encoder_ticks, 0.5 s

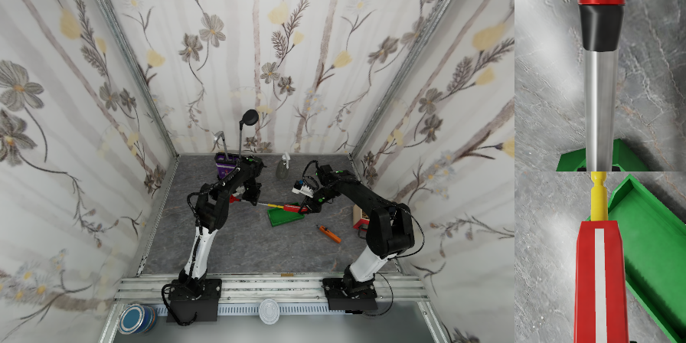R joints 12 99 76 -65 -37 -47, 287 -138 133, -12 60 -79, 84 -36 -40, 27. L joints -28 130 114 -77 16 -99, 354 70 80, -18 -19 -96, 93 -34 -11, 12. Camera -112 73 897, 63 -2 -78, -1 -100 1
2183,3171,2909,1314,1625,1510,27,1726,3533,3341,1175,2228,918,12

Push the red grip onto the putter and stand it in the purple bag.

2242,3212,2940,1368,1632,1587,0,1728,3532,3340,1180,2231,917,0
